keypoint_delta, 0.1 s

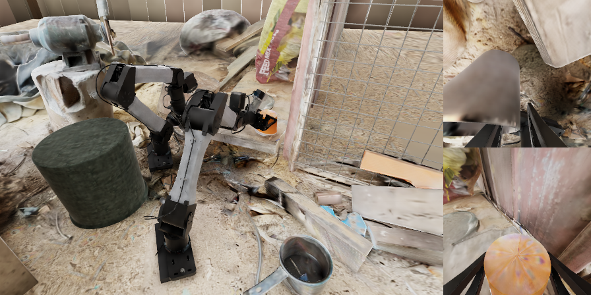R 195 554 971, 83 24 50, 52 -4 -85, 88. L -171 611 996, 7 99 9, 62 3 -78, 36. Camera 695, 0 59 80, 100 0 0

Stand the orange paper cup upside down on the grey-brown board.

R499501504496496502496500512 L500500500497500504503500496
